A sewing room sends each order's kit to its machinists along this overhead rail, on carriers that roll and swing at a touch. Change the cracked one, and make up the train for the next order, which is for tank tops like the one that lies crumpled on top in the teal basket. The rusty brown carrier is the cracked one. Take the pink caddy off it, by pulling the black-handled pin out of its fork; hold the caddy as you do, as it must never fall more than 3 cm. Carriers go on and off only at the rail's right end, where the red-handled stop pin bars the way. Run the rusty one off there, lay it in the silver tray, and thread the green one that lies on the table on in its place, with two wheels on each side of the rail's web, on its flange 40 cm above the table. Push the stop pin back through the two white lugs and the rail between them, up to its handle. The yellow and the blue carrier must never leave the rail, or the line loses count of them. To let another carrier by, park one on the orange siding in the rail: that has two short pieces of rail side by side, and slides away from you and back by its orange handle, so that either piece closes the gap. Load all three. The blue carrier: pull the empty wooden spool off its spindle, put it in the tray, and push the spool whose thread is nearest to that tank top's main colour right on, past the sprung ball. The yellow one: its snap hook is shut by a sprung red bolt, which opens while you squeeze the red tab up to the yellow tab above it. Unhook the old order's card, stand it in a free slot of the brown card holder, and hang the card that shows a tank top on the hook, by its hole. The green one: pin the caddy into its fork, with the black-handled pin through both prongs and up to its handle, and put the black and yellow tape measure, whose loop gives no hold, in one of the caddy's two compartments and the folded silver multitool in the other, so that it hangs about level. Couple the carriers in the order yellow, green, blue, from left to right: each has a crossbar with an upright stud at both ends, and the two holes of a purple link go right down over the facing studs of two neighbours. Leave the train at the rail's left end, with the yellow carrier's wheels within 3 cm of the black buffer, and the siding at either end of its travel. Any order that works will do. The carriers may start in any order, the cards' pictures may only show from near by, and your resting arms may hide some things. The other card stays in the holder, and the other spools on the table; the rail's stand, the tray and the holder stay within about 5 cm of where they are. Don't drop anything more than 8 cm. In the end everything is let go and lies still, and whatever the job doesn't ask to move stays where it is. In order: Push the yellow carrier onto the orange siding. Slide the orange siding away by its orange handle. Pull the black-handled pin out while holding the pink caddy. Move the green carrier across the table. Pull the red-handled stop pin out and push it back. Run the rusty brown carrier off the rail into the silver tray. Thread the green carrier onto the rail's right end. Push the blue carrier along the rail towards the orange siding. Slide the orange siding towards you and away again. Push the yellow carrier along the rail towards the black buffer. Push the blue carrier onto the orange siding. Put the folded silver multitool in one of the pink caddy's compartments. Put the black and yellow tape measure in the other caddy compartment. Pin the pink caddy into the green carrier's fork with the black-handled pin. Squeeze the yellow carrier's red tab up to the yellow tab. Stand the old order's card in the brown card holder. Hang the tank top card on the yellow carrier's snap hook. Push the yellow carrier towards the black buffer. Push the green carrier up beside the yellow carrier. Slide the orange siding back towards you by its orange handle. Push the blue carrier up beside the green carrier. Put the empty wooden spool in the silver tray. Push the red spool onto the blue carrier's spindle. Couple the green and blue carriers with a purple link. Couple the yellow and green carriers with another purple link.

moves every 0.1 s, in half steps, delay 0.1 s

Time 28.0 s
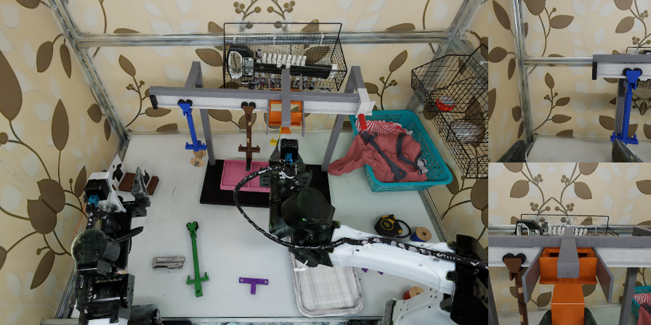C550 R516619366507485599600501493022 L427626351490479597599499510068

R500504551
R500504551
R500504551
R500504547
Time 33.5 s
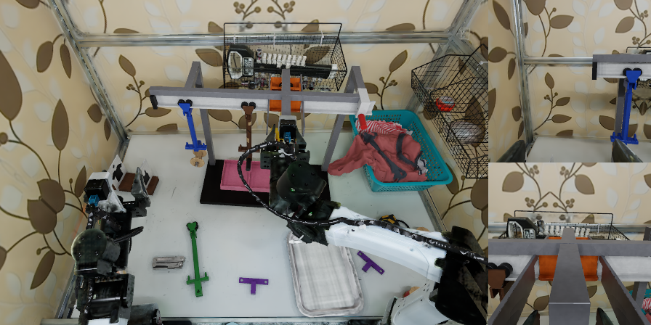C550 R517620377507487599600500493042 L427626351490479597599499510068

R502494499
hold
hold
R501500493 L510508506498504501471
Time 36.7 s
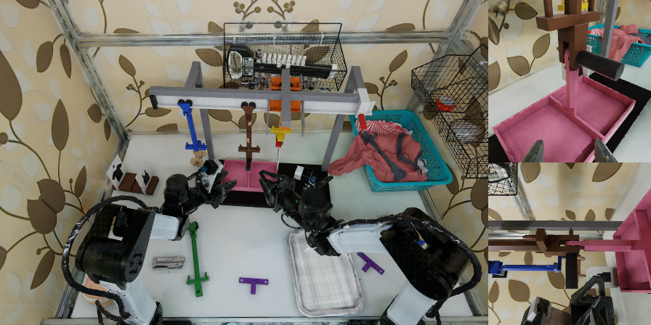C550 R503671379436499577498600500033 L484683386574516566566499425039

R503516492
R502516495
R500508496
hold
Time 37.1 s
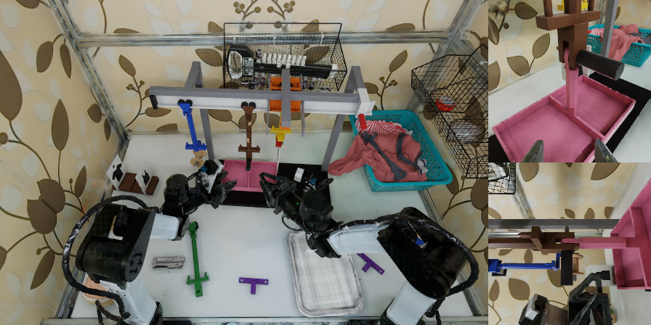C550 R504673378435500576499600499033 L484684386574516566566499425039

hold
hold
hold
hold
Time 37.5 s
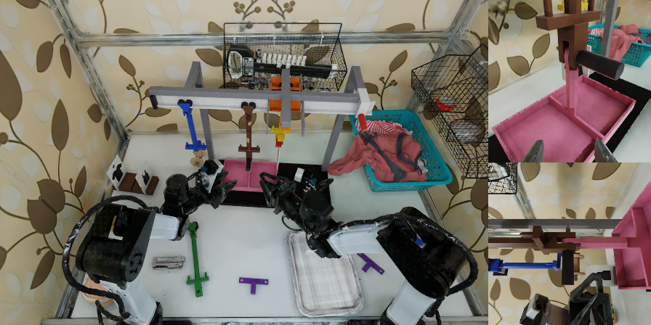C550 R504673378435499576498600500033 L484683386574516566566499425039

R496496506 L502500504
R492490511503500501500 L502500508500496500500
R487492515502500499500 L508500512
R481494520 L511502514
R475490526502500499500 L520502519
R471492527 L522504523
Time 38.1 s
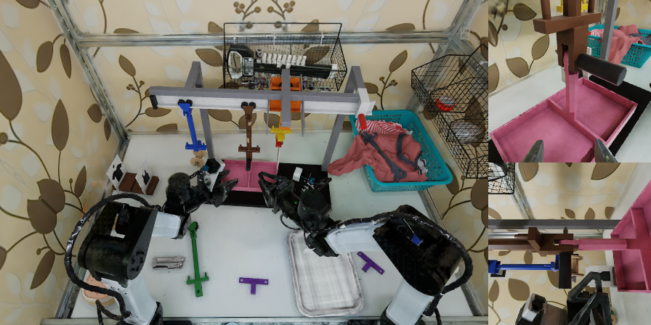C550 R502673380435499576498600500033 L486683388574515565566500425039

R469492528 L523508524
R470494530 L522510523496496497500
R470496530500502496500 L522508523496496497500
R470496530 L522506523496496497500
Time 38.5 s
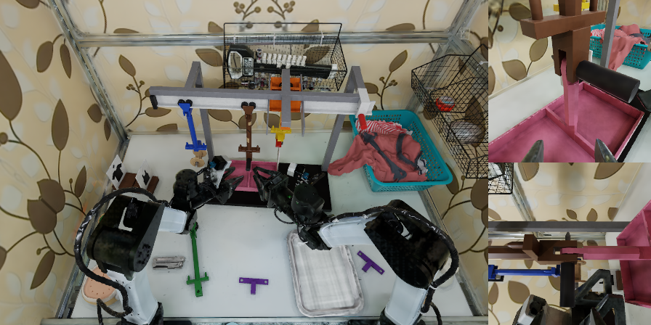C550 R498673384435498576498600500033 L490685391575516565566500425039

R471498527 L525508524496494497500
R474498524 L525512524495494498500
R479498517502502495500 L522516523493494499500
R485498514 L520514523494494501500
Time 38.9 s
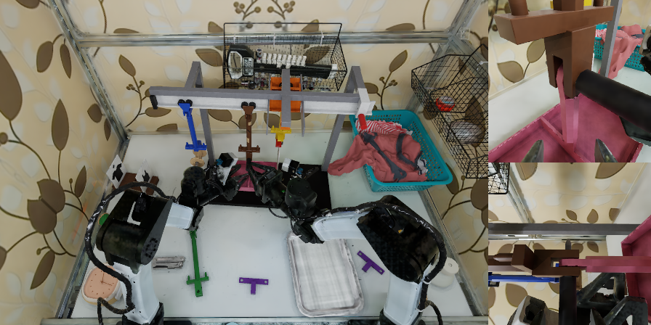C550 R495673387435499576498600500033 L494685394575516565566500425039

R490500507501500497500 L518512523496494500500
R493502503 L518516518493496499500
R494500501 L514518511494498501500
R494498501 L512514505496500500500
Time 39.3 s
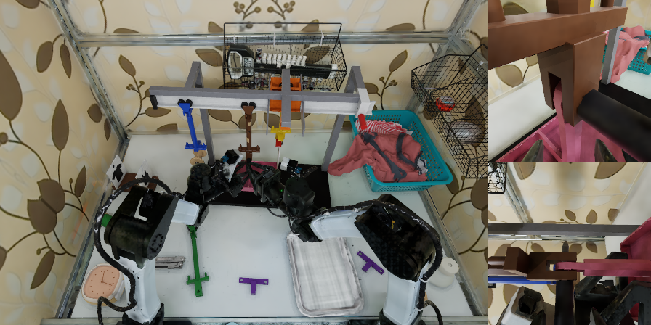C550 R495673388435499576499600500033 L498686397575515565566500425039

R494498501 L506508504
R494498501 L503508501
R494498501 L501508502
R494498501 L500508500
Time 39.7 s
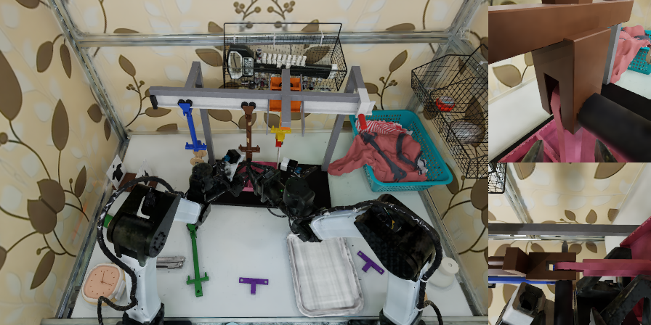C550 R494674388435499576499600500033 L499686398575515565565500424039

R496496500 L500508500
R496496502 L501508502
R496496502 L500508500
L502508499
L500506500
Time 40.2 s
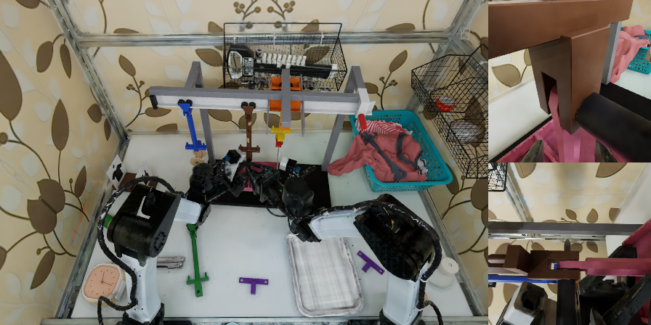C550 R494673388435499576499600501033 L499686398575515565565500424039

L498506501
L498506501
hold
hold
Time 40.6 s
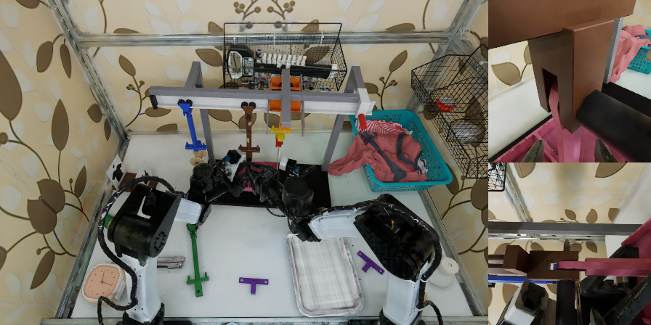C550 R494673388435499576500600501033 L499687398574516565566499425039

hold
hold
R502500499499500503468 L500498500500498500462
R502500499499500503468 L500498500500500500462
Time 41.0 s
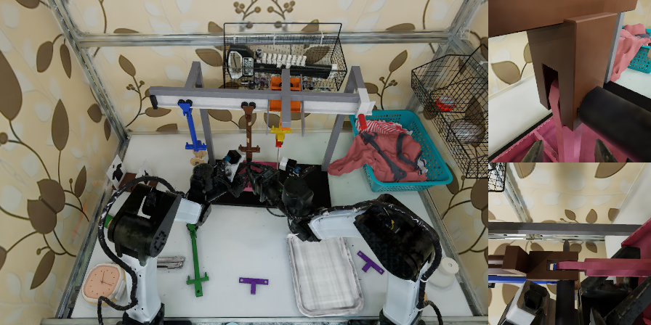C550 R494673388435499576500600501014 L499687398574516565566499425017

R502500499499500503487 L500498500500500500483
R502502499498500501488 L500498500500500500487
R502502499498500501488 L500498500500500500487
L500498500500500500487
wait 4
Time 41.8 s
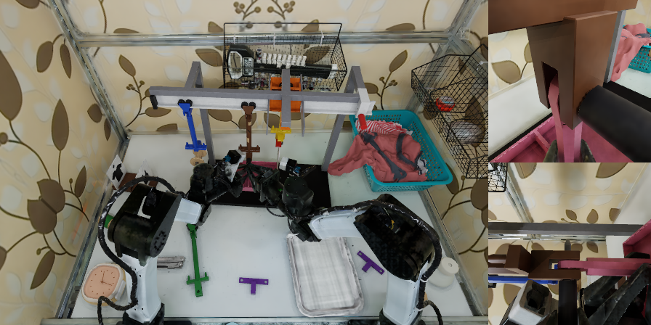C550 R494673388435499576499600501014 L499688398574516565566499425014

L498498501
R499502498 L495498503
L493498503
R498502496 L495496503
R496502495 L495496504
R495502494 L494496505
R493500490 L494496505
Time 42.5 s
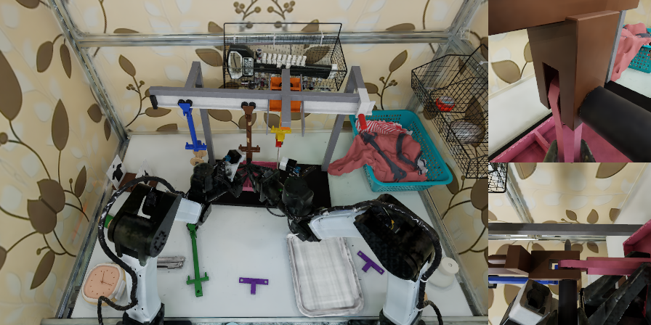C550 R494673388436499577499600501014 L499688398574517565566498425014

R492500488 L492496506
R492500484 L490496507
R492500479 L490496507
R492502475 L490496507
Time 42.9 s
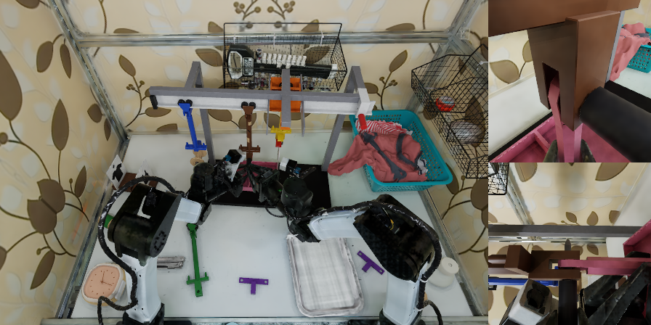C550 R494673388437499578499600501014 L499688398575517564565498424014

R492502470 L490496507
R491502464 L489496510
R491502462499494498490 L491496509
R493502463 L493496508
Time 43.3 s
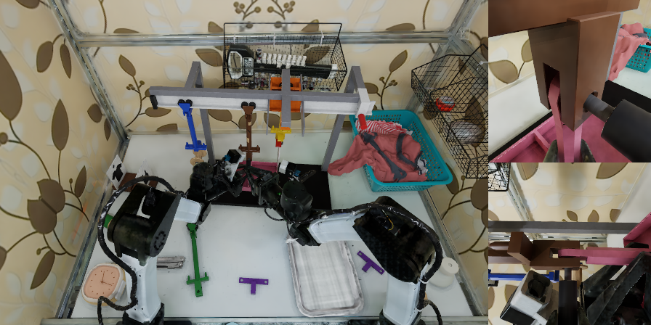C550 R493673384436498577498600501014 L498688398575517564565498424014

R497500466 L497496504
R498500468 L499494503
R498500468 L503492501
R499496471 L504492500
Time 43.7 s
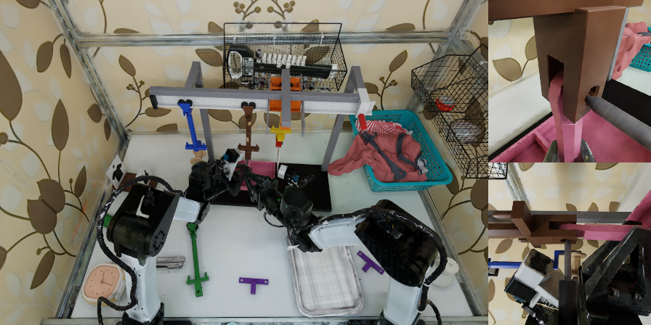C550 R492675380435500576500600500013 L497688399574518565566498425014

R502484477 L505492497
R503470483504502505490 L505494497
R503464488505502506490 L505494497
R505466491505502506490 L505494497
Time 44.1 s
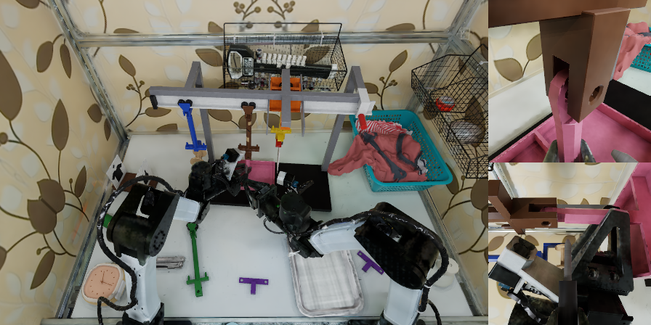C550 R491677377435502576501600498013 L497688399574518565566498425014

R504470494504502505490 L504494498
R505472496504500505490 L502494499
R505472496504500505490 L502494499
R502470495507500505490
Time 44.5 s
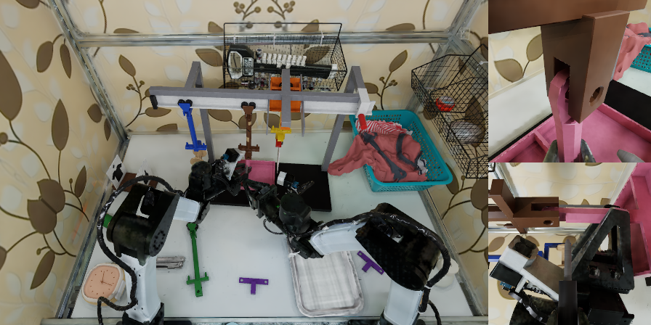C550 R492677377435502576501600498013 L497687399574517565566498425014

R502472495504500505490
R501482497
R502490499
hold
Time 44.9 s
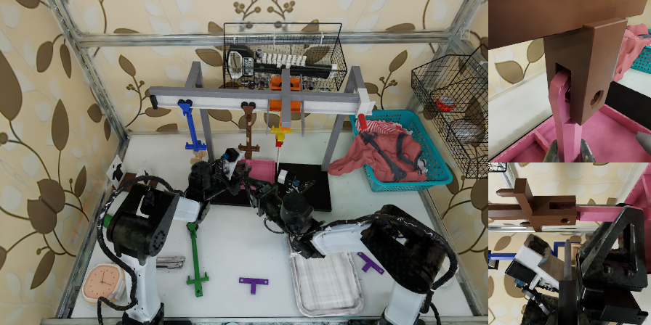C550 R492673376435499576499600500013 L497687399574516565566498425014

hold
hold
R503504483501500497490 L500506500
R507508463500502496490 L500510500
R546524467494506474490 L500520500
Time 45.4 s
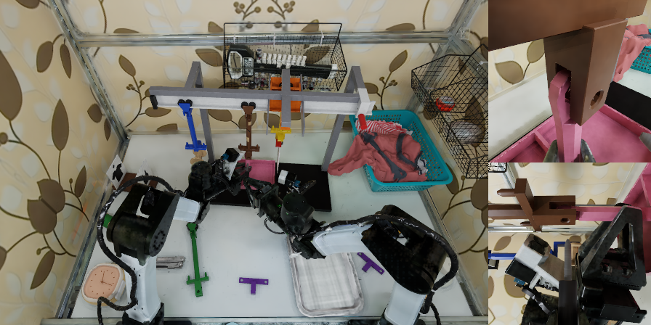C550 R493675374435501576500600499013 L497687399574516565566499425014

R586534480490512456490 L500532500
R625552497484518435490 L499544498
R646576507479522419490 L498550496
R653610503470520406490 L501554484
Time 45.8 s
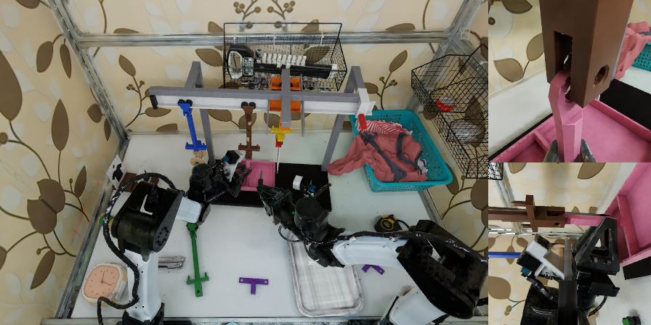C550 R508675371443516580519598494013 L498691400574516565566499425014

R656632495464518398490 L501558470498498501490
R664642489460518395490 L524558466
R667638483459518393490 L550552469
R673630480460518395490 L575536477
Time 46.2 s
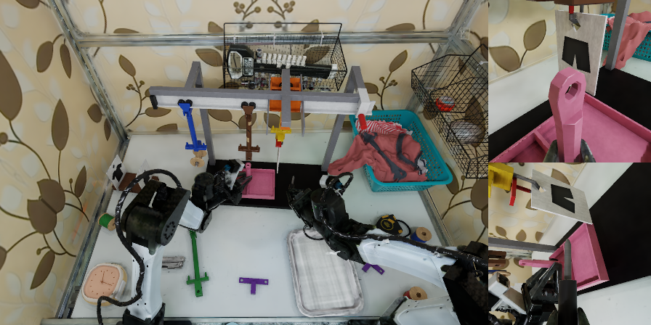C550 R532689372467548581557579477013 L500700397574517566567499425014

R676618479461518397490 L588524484
R675606480463518400490 L598508497503496496490
R673598480464516402490 L604496507503492496490
R655590480465514410490 L605498509500492496490
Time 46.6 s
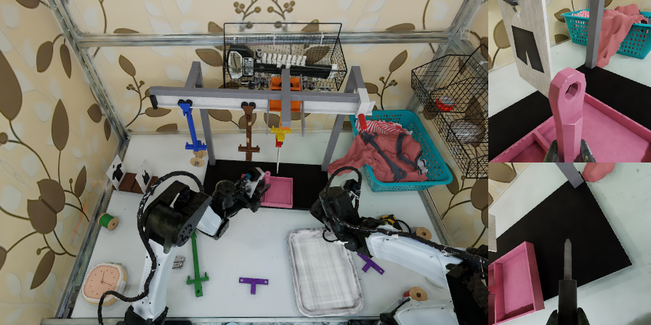C550 R557702371501567574581543460013 L518702393576516563564500423014

R641582478467512418490 L604504507497492499490
R605570482476508436490 L599518507492492502490
R578566487482506453490 L595530507489490505490
R547560492490504469490 L577540507487492506490
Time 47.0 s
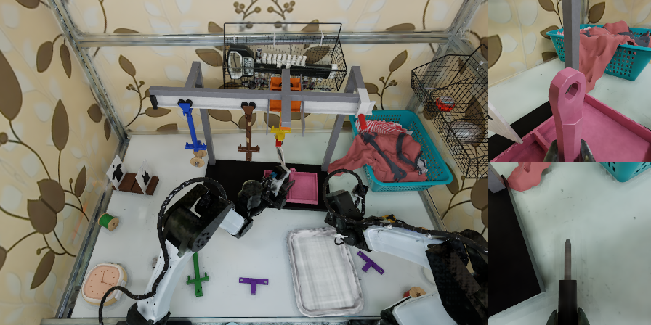C550 R574714369527572564587510452013 L538698394576510564564500423014

R528554498495502480490 L560546509487492506490
R517540503498502487490 L529552510488492508490
R513528505500502491490 L513550509488492508490
R512516505501504493490 L499544507490494507490
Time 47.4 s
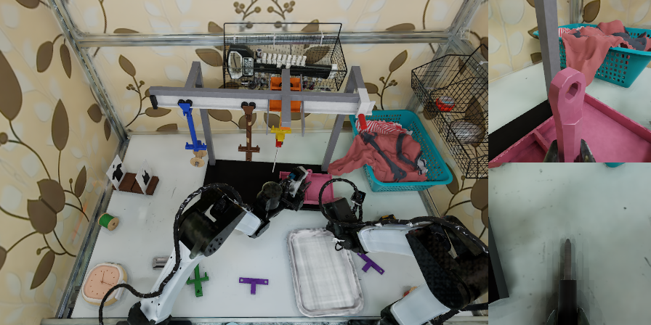C550 R576721368531572563588504452013 L547702393576512564565499424014

R512510501499504494490 L496536506492496506490
R514510497497504493490 L497528504493496503490
R515512495497504493490 L499522503493498503490
R515512495497504493490 L499520503495498503490
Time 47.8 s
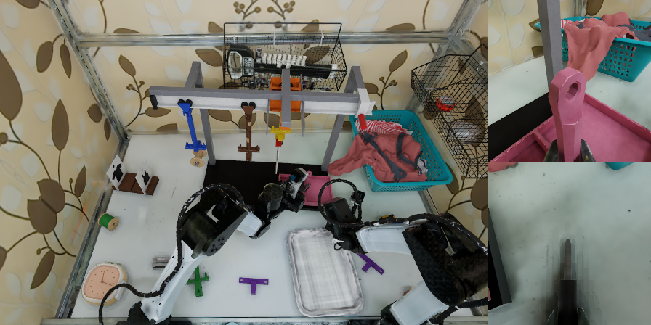C550 R575721369530571564588505452013 L546704394575514565566499425014

R515512495497504493490 L497518504495498503490
R513512494495502494490 L499520503495498503490
R511508495496502495490 L498518501495498504490
R507504497 L498514501
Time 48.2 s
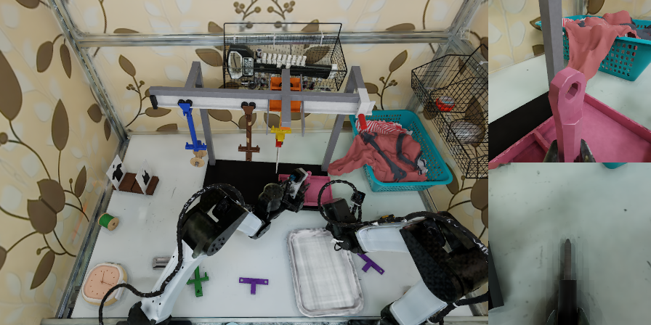C550 R577722369533570563587503451013 L546705394574515565566498425014

R503504496 L498508501
R500504496
R500504496
R500504496
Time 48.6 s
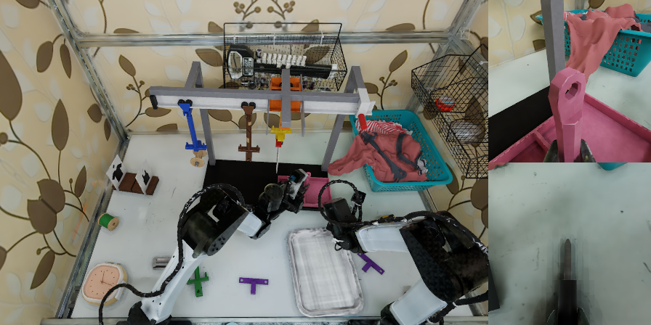C550 R577722369534570563587502451013 L546706394574516566567498426014

R500504496
R500504496
R500504496
R500504496
R500504496
R501504497
R500504496
R500504496
R501504497
R501502497
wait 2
R499502498499500498528 L500498500499500498537
R499502498499500498528 L500498500499500498537
R497502499498498501522 L500500500500500500528
R491502504500498504500 L499504498
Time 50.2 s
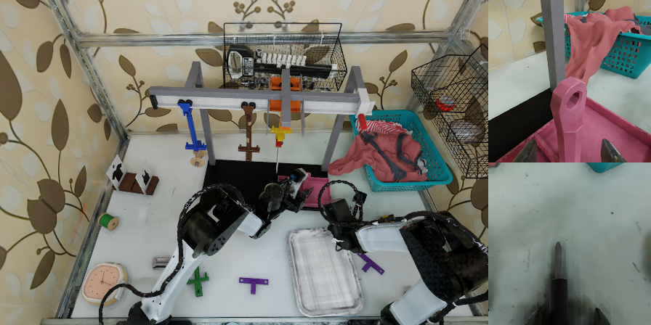C550 R579722368537569562586499449040 L546705395574515566567499426050

R488504503499496507500 L499506498
R488504503499496507500 L497506499
R488504503499496507500 L497506499
R488502503500496504500 L499506498
R488502503500496504500 L498506496
R488502503500496504500 L499506498
R491502504500496504500 L497506499
R491502504500496504500 L499506498
R491502504500496504500 L499506498
R488502503500496504500 L499506498
R488502503500496504500 L497506499
R490502503500496504500 L499506498
R491502504500498504500 L499506498
R491502504500498504500 L499506498
R491502504500496504500 L497504499
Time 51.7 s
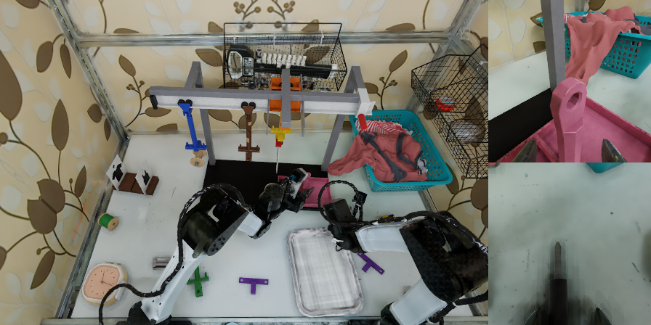C550 R579722368537569562586499449040 L546706395574516566567498426050

R491502504500498504500 L497504499
R491502504501498506500
R491502504500496504500
R491502504
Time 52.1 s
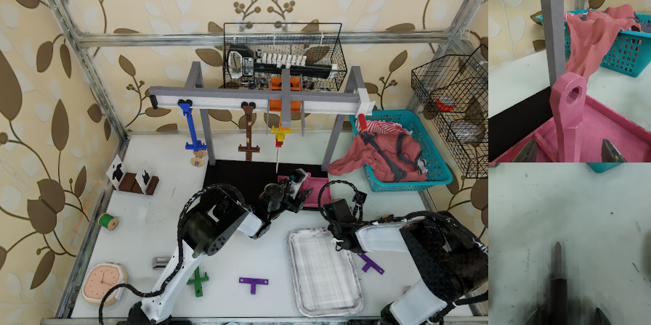C550 R579722368537569562586499449040 L546706394574516566567498426050

R490502503500496504500
R488500499500498504500 L496500495
R488498493498498505500 L490500494496500502500
R485490487498498505500 L483490493
R482482482498498505500 L482472495
R476470478501498506500 L478460491
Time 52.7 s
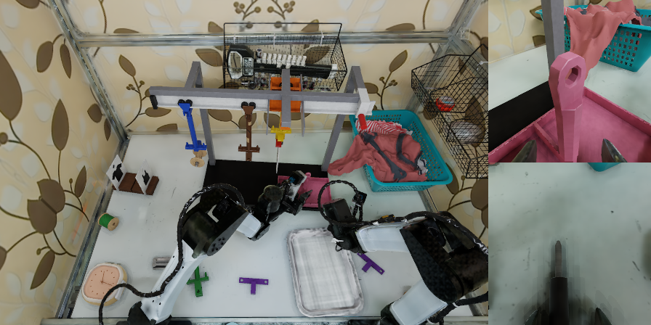C550 R578722367535571561587499450040 L544708393573519565567498426050

R477458480504500505500 L478448491503500496500
R480450487509502505500 L479444488505500496500
R484446494512506503500 L480442487508502494500
R492454502514506502500 L480444485508502494500
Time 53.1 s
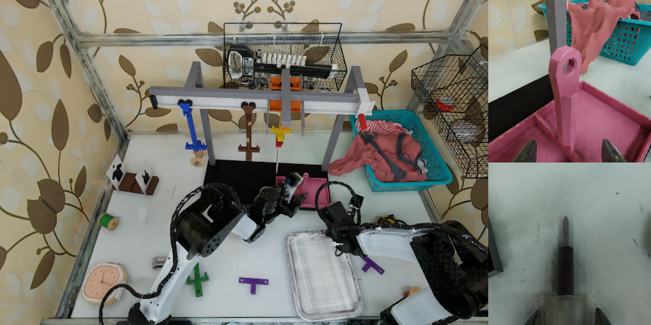C550 R574720361533575558588498453040 L540708390573522565567498426050

R496462506514506502500 L480442485509502491500
R503466510516508501500 L479438484511502490500
R503466514516508501500 L479430484513502489500
R500466518519506502500 L456426470510500488500
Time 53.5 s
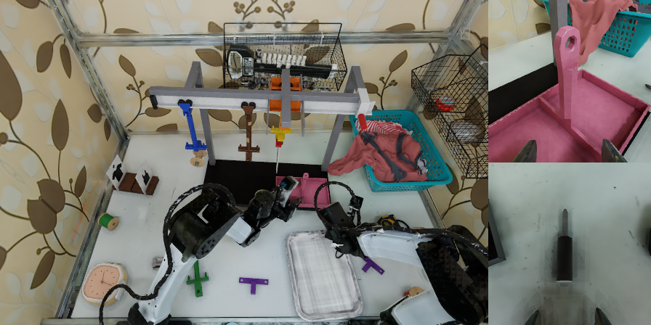C550 R574719360533575557588497453040 L536708386572525565568498426050

R500466518518506500500 L434424456506496490500
R500466518518506500500 L408434447487482495505
R500466518518506500500 L396442451470470501505
R502468517516506501500 L389458454453460508500
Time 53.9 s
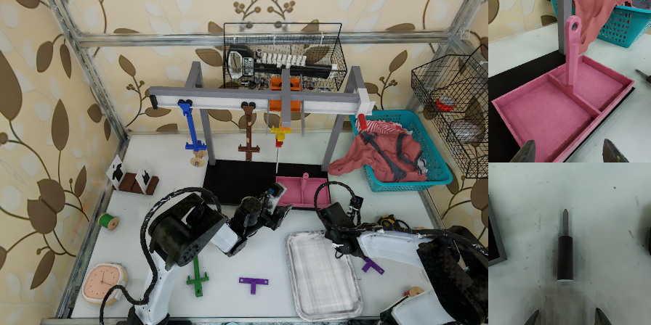C550 R573718360532574558588498453040 L523704376568531567571494430054

R503476516513506500500 L378486455438454515500
R502484513509504500500 L364520448426450521500
R500492509507502501500 L352550438417448527500
R497494508 L346564426411446532500
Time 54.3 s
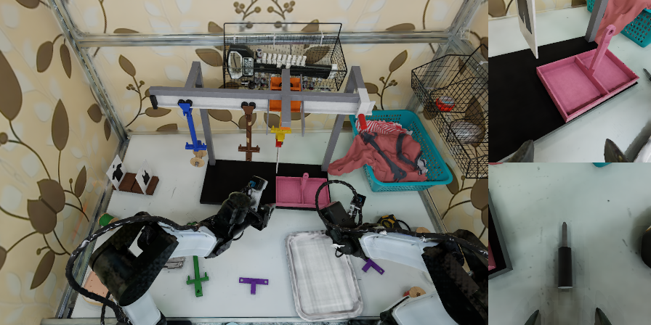C550 R574715361534571561587500451040 L506697370551552568585481451054

R496496506 L344566418409448533500
L345552415411448532500
L348534416415448530500
L352524410416450528500
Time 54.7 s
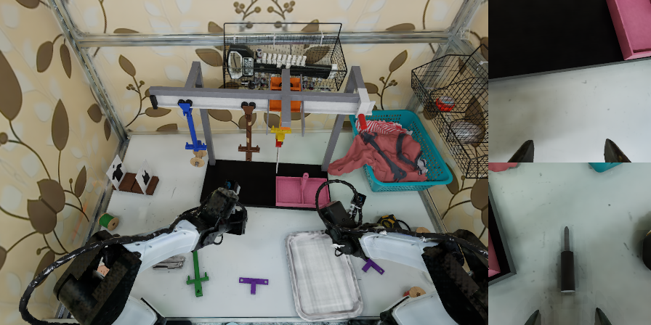C550 R574715362534571562587501451040 L482706361525583549597481484054

L355522404417452525500
L368518402422456522500
L385514405427462520500
L417508420441472515500
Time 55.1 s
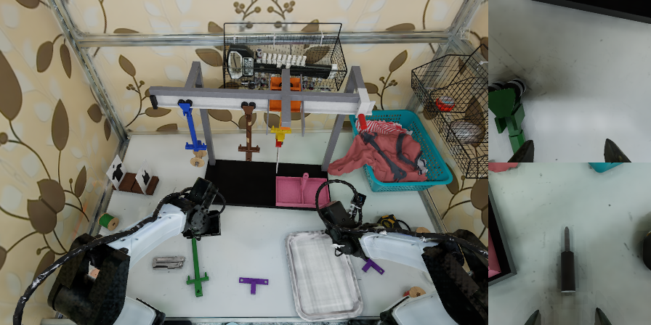C550 R574715362534571562587501451040 L461710351505598520599492514054

L440504436452480512500
L469496455470488506500
L486492471481494502500
L496490482489496501500
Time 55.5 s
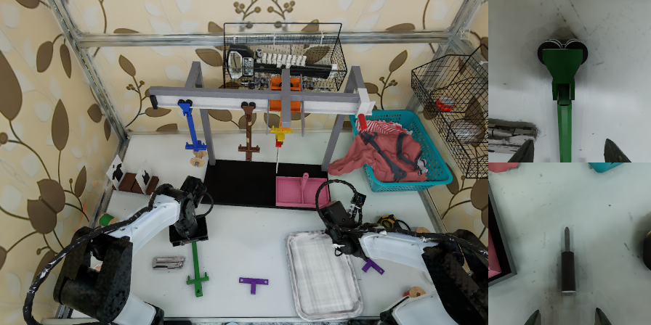C550 R574715362534571562587502451040 L454711345500600504598499522054

L498488487494496501500
L498488492494496501500
L498488492
L499490494
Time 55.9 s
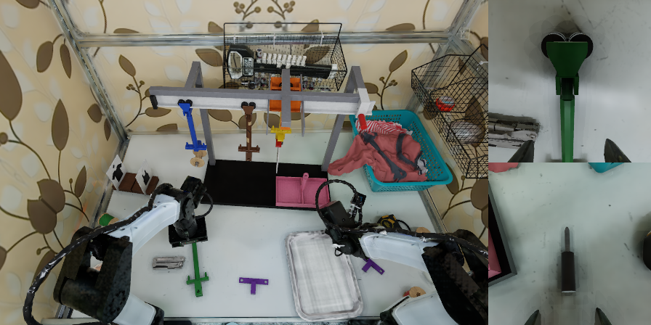C550 R574715362534571562587502451040 L454711345499600502597500523054

L499496494
L499500494
hold
hold
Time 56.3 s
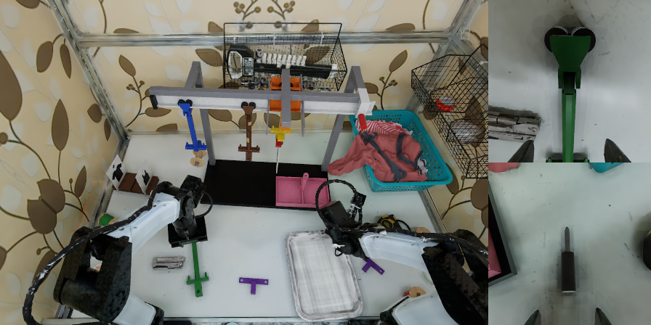C550 R574715362534571562587502451040 L453710343499600500597501524054

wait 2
L501508502
L500516500502502499500
L500528500
L498540496502504499500
L496552495
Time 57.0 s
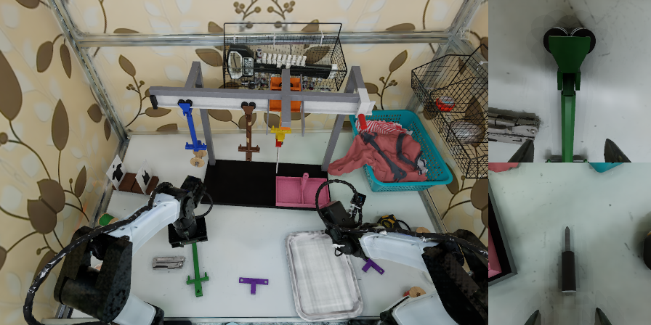C550 R574715362534571562587502451040 L453711343499600501597501524054

L496558497
L496554502502506499500
L497550504503506501500
L500534504504504498500
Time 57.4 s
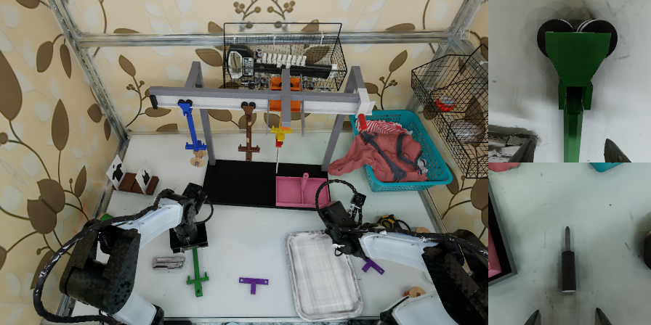C550 R574715362534571562587502451040 L453719342499600499597501523054

L501522506
L500514504
L498512501
L498510496
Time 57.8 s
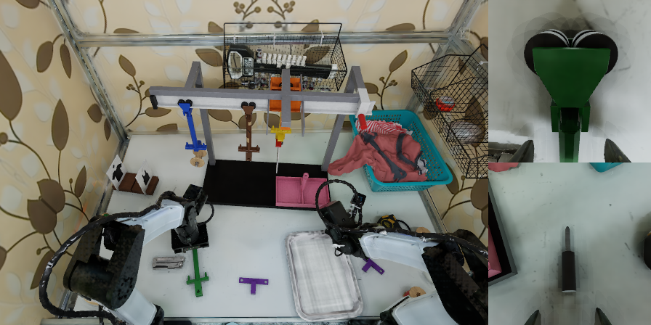C550 R574715362534571562587502451040 L453721344500600501597500523054

L497510495
L497510495
L497508495
L497506495
